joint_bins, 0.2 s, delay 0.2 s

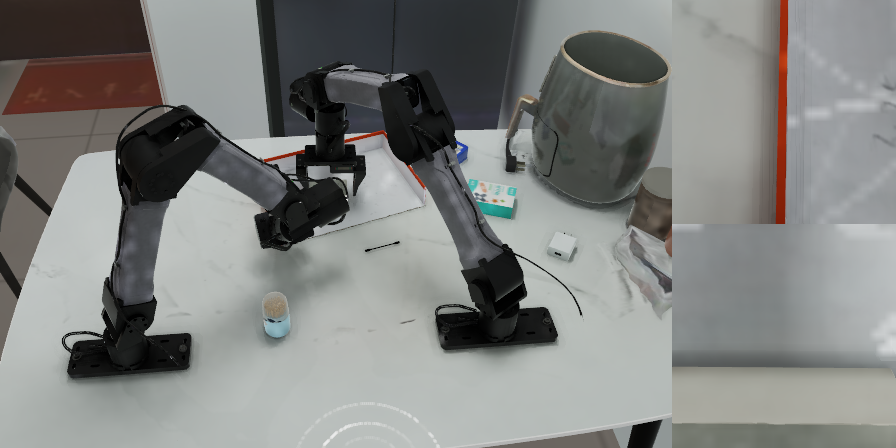R joints 33 136 118 -75 -3 36, 367 -54 32, -9 2 -100, -5 -100 -1, 92. L joints -63 110 59 -27 -47 -74, 274 60 27, 72 21 -66, 27 -96 -1, 3. Camera -735 3 967, 73 -4 -68, -8 -100 -2

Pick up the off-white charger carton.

128 128 128 128 128 128 255 128 128 128 128 128 128 2
